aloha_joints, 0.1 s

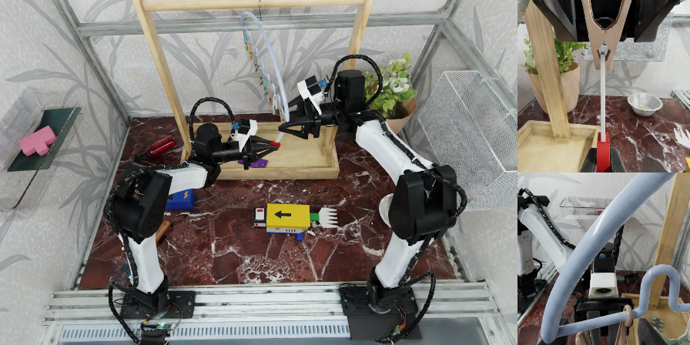R joints 13 103 87 -6 -82 -21, 378 -51 337, -8 99 -6, 100 8 0, 52. L joints -24 110 63 51 60 -2, 377 -26 232, 10 -99 2, -100 -10 0, 7. Camera -145 2 867, 56 1 -83, -2 -100 -3
[-0.416, 1.928, 1.093, 0.882, 1.047, -0.037, 0.08, 0.218, 1.790, 1.525, -0.110, -1.431, -0.367, 0.56]

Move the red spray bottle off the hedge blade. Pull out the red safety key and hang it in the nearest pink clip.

[-0.416, 1.928, 1.093, 0.882, 1.049, -0.037, 0.00, 0.227, 1.752, 1.488, -0.105, -1.432, -0.367, 0.56]
